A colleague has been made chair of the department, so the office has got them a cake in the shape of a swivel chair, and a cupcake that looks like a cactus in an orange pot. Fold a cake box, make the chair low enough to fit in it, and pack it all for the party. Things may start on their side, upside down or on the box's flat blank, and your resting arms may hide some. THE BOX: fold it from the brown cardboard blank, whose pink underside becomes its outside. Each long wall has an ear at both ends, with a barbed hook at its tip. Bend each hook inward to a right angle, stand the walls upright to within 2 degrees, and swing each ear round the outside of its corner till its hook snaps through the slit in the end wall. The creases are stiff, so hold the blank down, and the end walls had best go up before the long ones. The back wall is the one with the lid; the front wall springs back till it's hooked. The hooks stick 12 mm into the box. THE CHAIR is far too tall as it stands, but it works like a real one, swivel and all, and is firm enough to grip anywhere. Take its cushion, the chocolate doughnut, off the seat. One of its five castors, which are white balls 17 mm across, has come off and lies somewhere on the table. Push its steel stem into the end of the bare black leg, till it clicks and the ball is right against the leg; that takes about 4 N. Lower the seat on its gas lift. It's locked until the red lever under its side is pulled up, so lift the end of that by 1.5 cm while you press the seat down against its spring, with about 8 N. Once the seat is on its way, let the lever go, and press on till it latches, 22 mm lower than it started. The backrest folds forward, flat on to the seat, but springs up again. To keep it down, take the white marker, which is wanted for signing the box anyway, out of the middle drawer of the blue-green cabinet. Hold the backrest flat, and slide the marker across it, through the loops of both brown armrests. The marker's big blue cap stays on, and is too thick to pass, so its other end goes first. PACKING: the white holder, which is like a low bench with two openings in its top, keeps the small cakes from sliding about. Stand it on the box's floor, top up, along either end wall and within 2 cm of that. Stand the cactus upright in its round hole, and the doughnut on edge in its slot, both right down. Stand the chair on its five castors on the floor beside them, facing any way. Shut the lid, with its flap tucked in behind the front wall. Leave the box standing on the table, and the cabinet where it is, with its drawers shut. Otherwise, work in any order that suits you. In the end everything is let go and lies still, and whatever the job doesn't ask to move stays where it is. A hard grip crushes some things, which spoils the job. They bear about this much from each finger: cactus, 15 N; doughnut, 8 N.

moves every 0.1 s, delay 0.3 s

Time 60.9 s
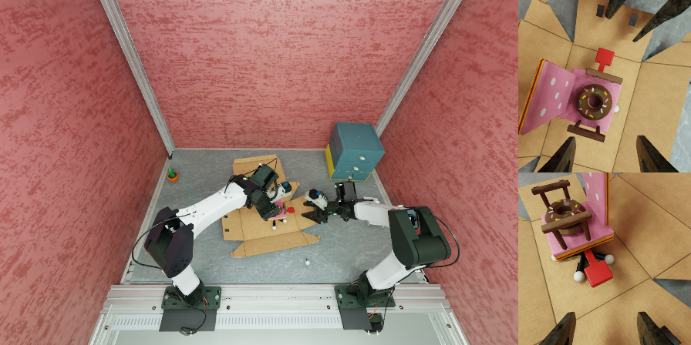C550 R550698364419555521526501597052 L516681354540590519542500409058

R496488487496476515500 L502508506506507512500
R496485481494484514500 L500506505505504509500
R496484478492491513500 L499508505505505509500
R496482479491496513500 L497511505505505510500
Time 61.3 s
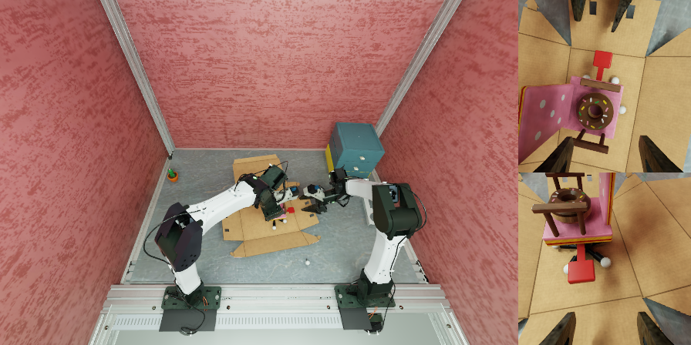C550 R550701372415552499495494600052 L519682355532592521532510406062

R495482485492499512500 L498513504505506510500
R495483490492501512500 L499514504506506511500
R495483491492501511500 L499513504506506510500
R495483492492502511500 L499514505506507510500
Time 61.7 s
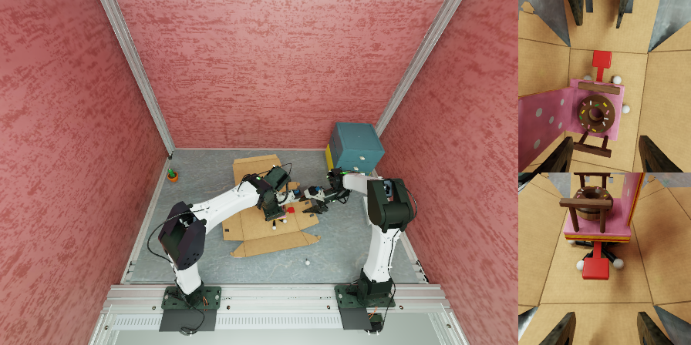C550 R550701369415551489483494598052 L519684355529593522527515405062

R495483492492502511500 L498512506505505509500
R495484492492502511500 L498510506504503507500
R495484492492502511500 L498508505504501505500
R495484492492502511500 L499506504503501504500
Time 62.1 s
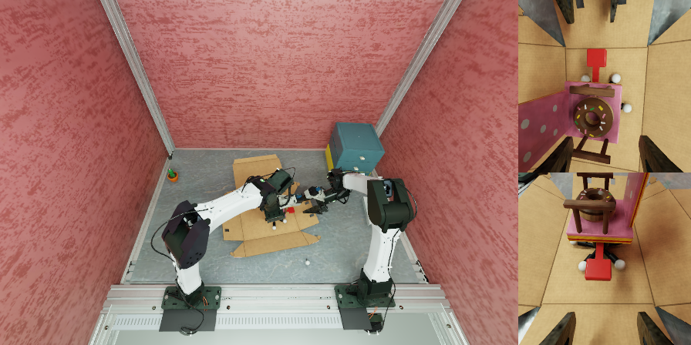C550 R550701369415551488483494598052 L520686355526594523520518404062

R495484492492502511500 L499506504503500504500
R495484492492502511500 L498507503502500504500
R495484492492502511500 L498507503502500504500
R496485492492501511500 L498507503502500504500
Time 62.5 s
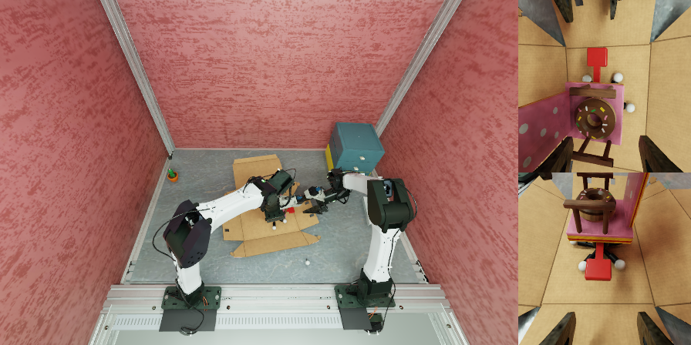C550 R550701369415551488483494598052 L519687356524594524517521404062

R496487493493501509500 L498507503502500504500
R496490495495501507500 L498507503502500504500
R496492498497501506500 L498507503502500504500
R497493498498501505500 L498507503502500504500
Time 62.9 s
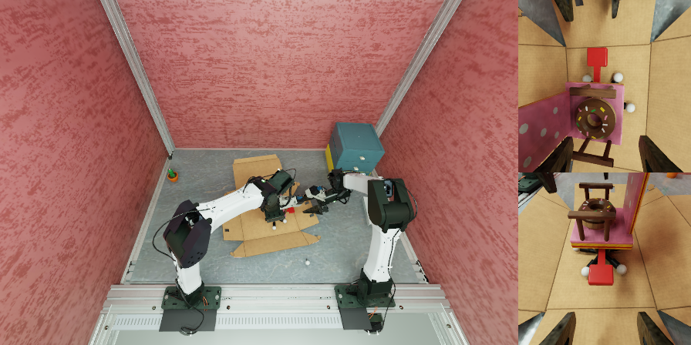C550 R550699367412547487484497599052 L519687356524594525517521404062

R497494498498501505500 L498507502501500504500
R497494498498500505500 L498506502
R497494498498500505500 L499503501
R497494498498501505500
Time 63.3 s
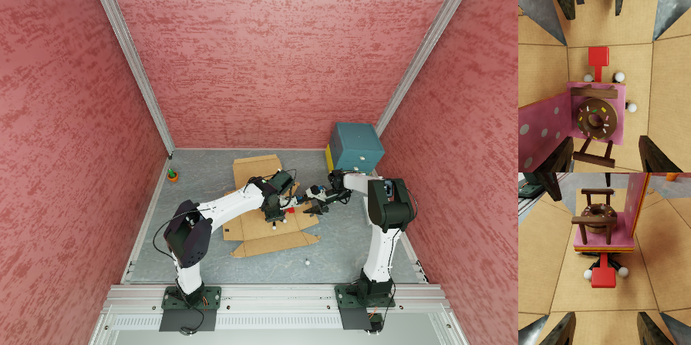C550 R550699367412545487484498599052 L519687356522594526517522404062

R497494499498501505500
R497494499498501505500
R497494499498501505500
R497494499498501505500
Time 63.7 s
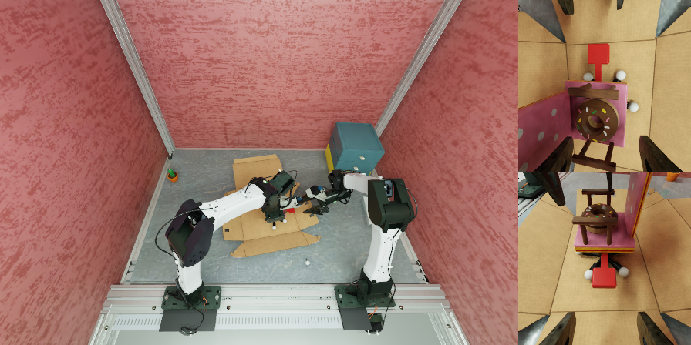C550 R550698367412545487484498599052 L519688356520594526517523404062

R497494499498501505500
R497494499498501505500
R497494499498501505500
R498495499498500504500
R499497499498500502500
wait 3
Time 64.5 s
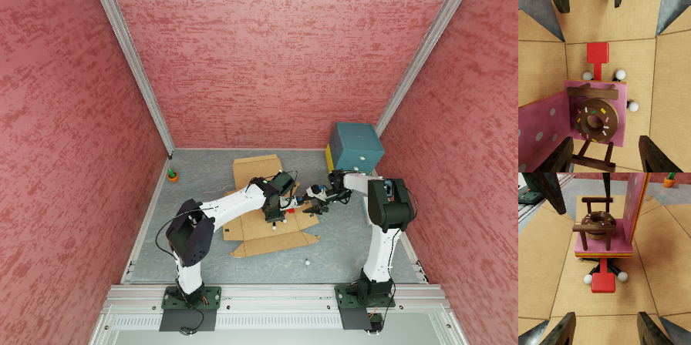C550 R549697367410542487484498599052 L519689356520595526516523404062

hold
hold
hold
hold
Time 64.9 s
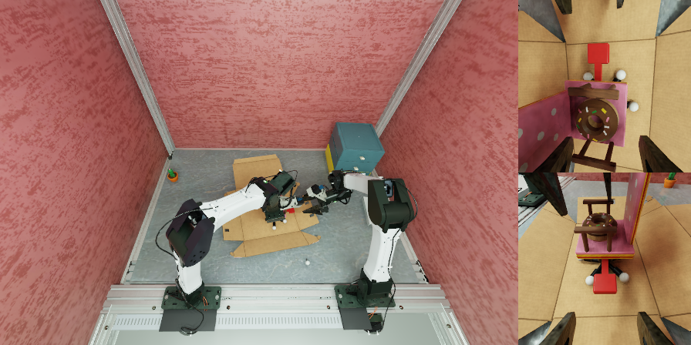C550 R549697366410541486484499599052 L519688356520594526516523404062

hold
hold
hold
hold
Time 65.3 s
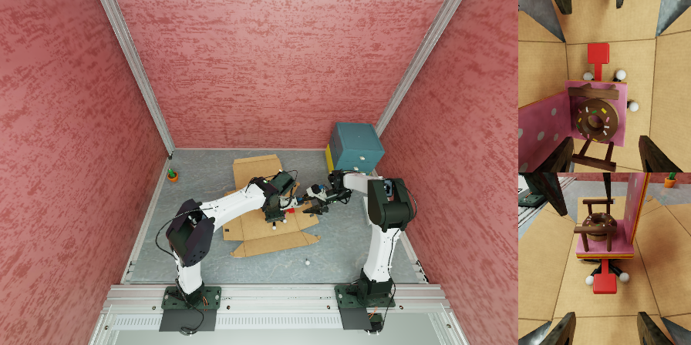C550 R549697367410541486484499599052 L519688356520594526516523404062

L499504504
L498507508501501500500
L499511510
L500512511
L500514510
L499515508
L499514505
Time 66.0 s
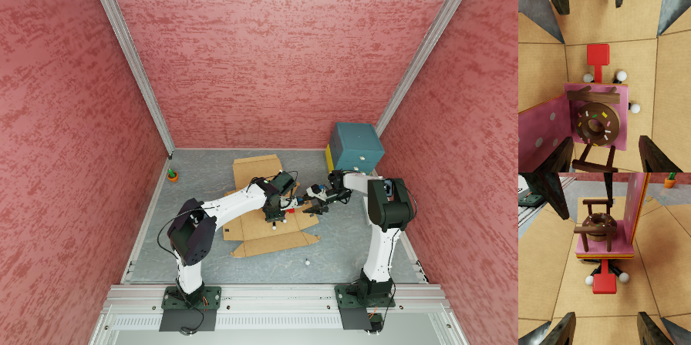C550 R549697367410541486484499599052 L519690357520594526515523404062

L498515504
L498515504
L498516504
L497514503
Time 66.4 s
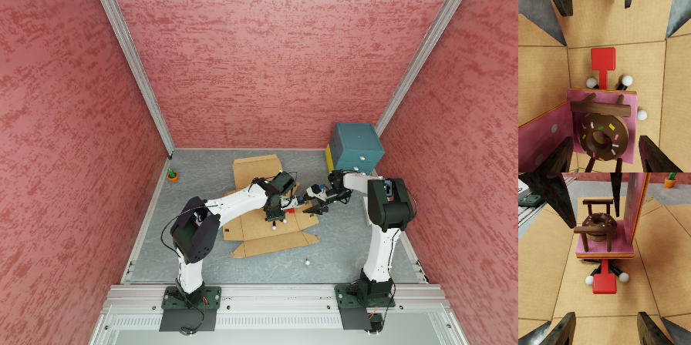C550 R549697367410541486484499599052 L520692359521594527515524404062

L496511502
L495508502
L495507502
L495507501
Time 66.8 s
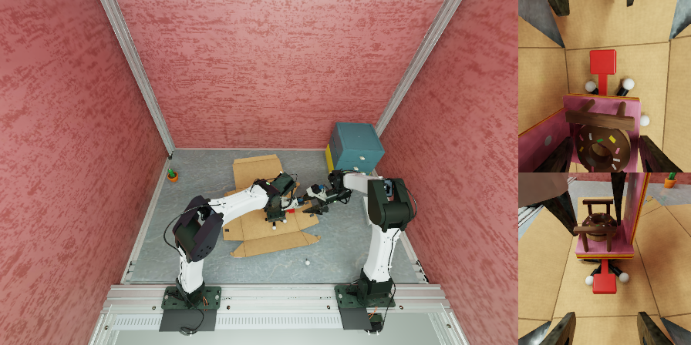C550 R549697367410541486484499599052 L521695360521594527515524404062

L495508501
L495508501
L495508501
L495508500
L494508500
L495506500
L497505501
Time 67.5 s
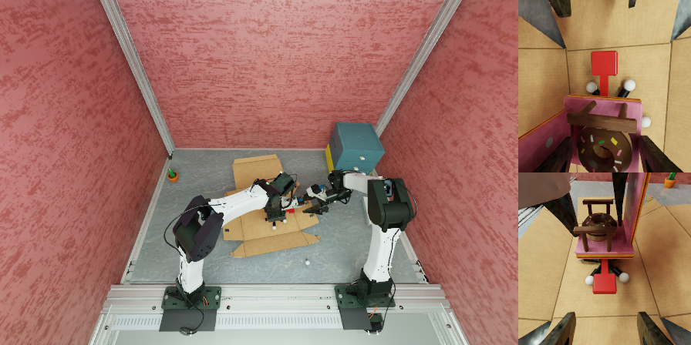C550 R549697367410541486484499599052 L521695360521594527515525404062

L497504501
L497504501
L497504501
L497504501
L497504500
L497504500
L497503500
L498501501
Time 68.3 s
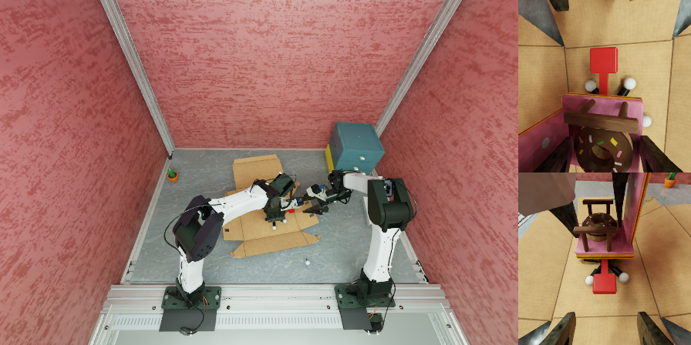C550 R549697367410541486484499599052 L521696360520594527515524404062

L499501501
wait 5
L500501499
L500501497500501500500
L500501496500501500495
L501500495500501500495
L501498495500500499493
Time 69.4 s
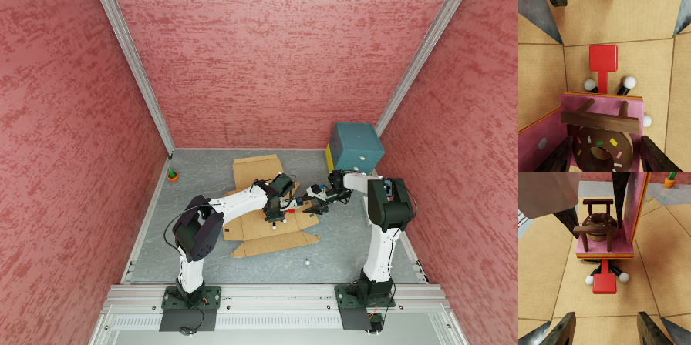C550 R549697367410541486484499599052 L520696360520594527515524404062

L502497494
L501496495
L502494496
L501494497
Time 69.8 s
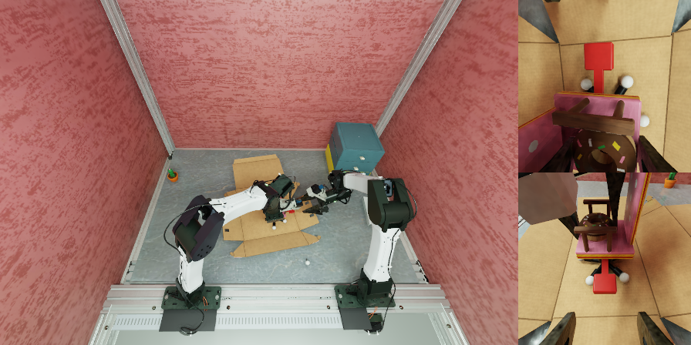C550 R549697367410541486484499599052 L520698360520595526515523404055

L501494497
L501494497
L501494497
L501494497
L501494497
L501494497
L501494497
L501494497
L501496498
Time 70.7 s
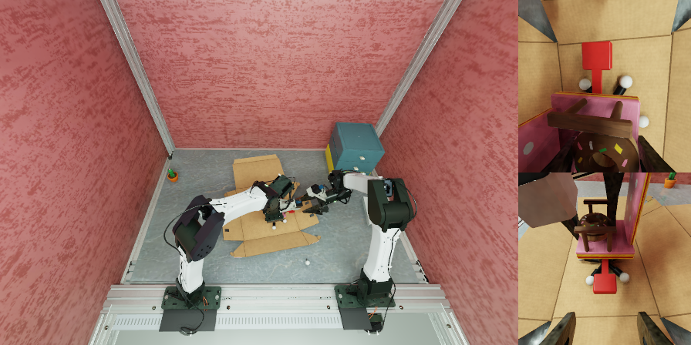C550 R549697367410541486484499599052 L520698359520595526515523404054

L500498499
hold
L499500500500501501494
L499500500500501501494
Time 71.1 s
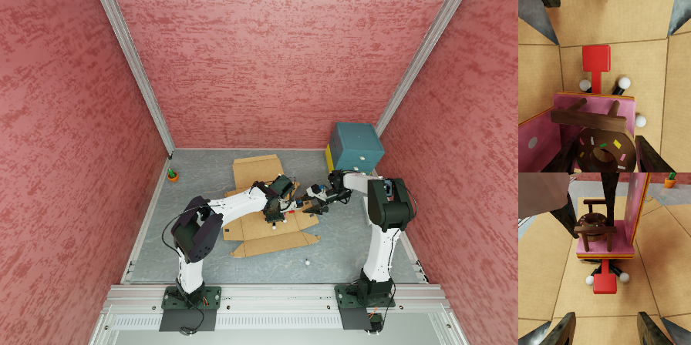C550 R549697367410541486484499599052 L520697359521594526515523404054

hold
hold
hold
hold
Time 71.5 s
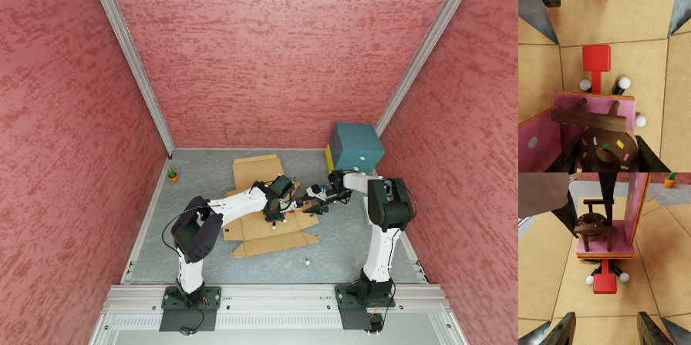C550 R549697367410541486484499599052 L520697359521594526515523404050

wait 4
L500492496
L501485493
L503477491
L505471491
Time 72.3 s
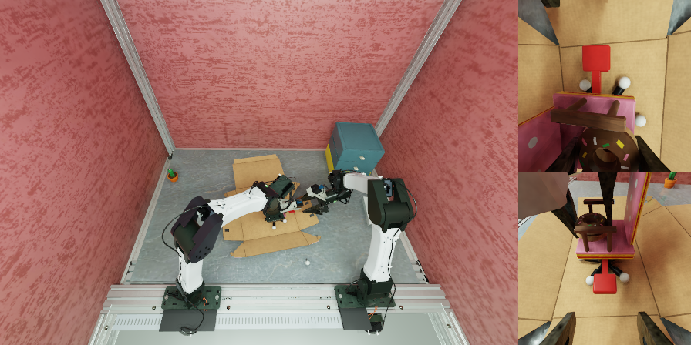C550 R549697367410541486484499599052 L520697359521594526515524404050

L507461490501498497500
L507456487501497497500
L495462486501494497500
L482472486500491498500
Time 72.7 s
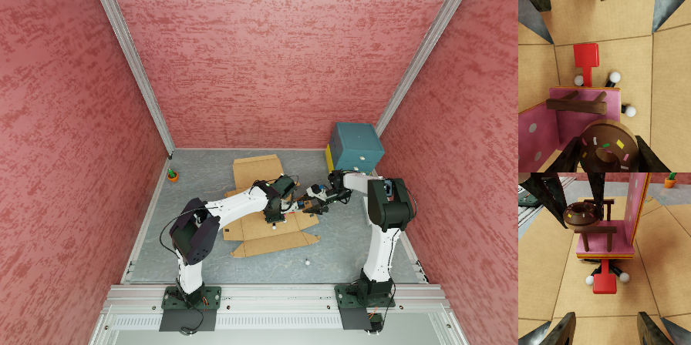C550 R549697367410541486484499599052 L520693355519595524512522403050

L466490489498487499500
L458506492497485499500
L454516494497484499500
L466513499498486499500
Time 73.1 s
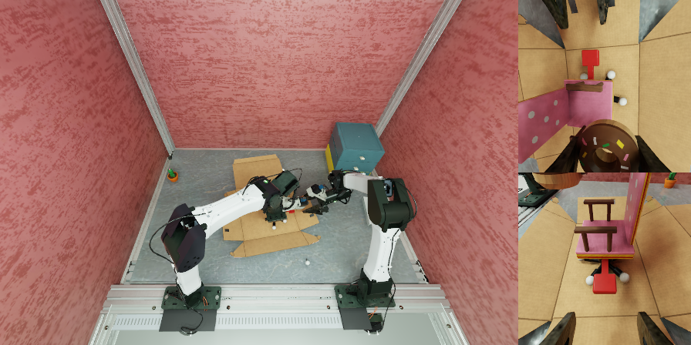C550 R549697367410541486484499599052 L519680351521594527515524404050

L472509501500487497500
L472508503501487495500
L463512500500485496500
L471508502501487496500
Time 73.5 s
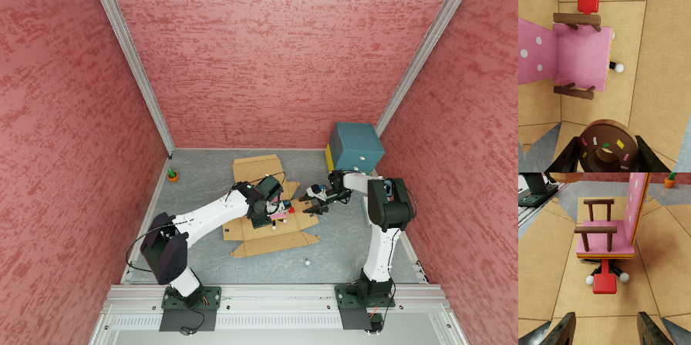C550 R549697367410541486484499599052 L504683347515596525526520406050

L474507503501487495500
L472510502501487495500
L465513500500485496500
L472510501500487496500
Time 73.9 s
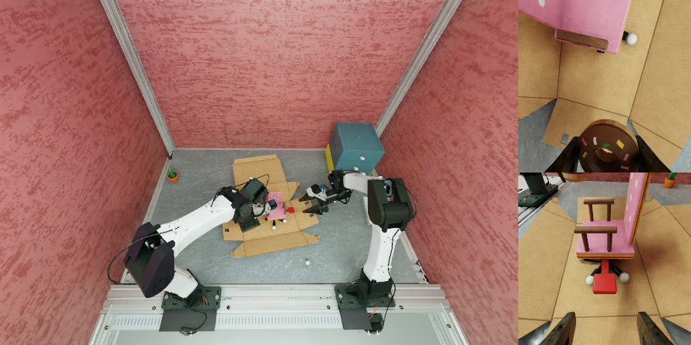C550 R549697367410541486484499599052 L493686345512596525537519409050

L475509501500488495500
L473511501500488495500
L465513498500486495500
L473510499500489496500
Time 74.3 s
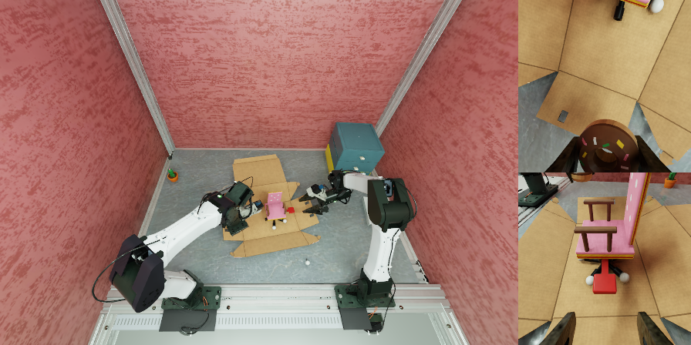C550 R549697367410541486484499599052 L481689344509596527549519415050

L475510499500490495500
L473511500500490495500
L465515497499488496500
L473511499500491497500
